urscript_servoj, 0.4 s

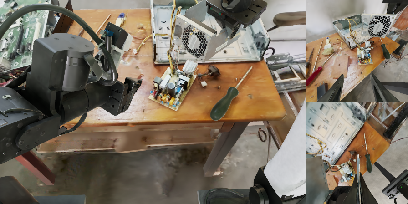R joints 11 102 96 -78 14 61, 355 -202 184, 15 -21 -97, -78 -63 2, 3. L joints -40 53 25 -1 -4 -2, 249 35 158, 71 -50 -49, -58 -81 -1, 56. Camera -82 -1 542, 57 -4 -82, -4 -100 2
servoj([0.1921, 1.7886, 1.6767, -1.3547, 0.2478, 1.0644]) # right
rq_move(246) # right
servoj([-0.7057, 0.9307, 0.4282, -0.0208, -0.0743, -0.0307]) # left
rq_move(99) # left

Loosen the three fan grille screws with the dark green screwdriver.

servoj([0.5681, 1.8516, 1.7527, -1.3729, 0.3243, 1.1852]) # right
rq_move(255) # right
servoj([0.0428, 0.6731, 0.4511, -0.4954, 0.6441, 0.4818]) # left
rq_move(96) # left
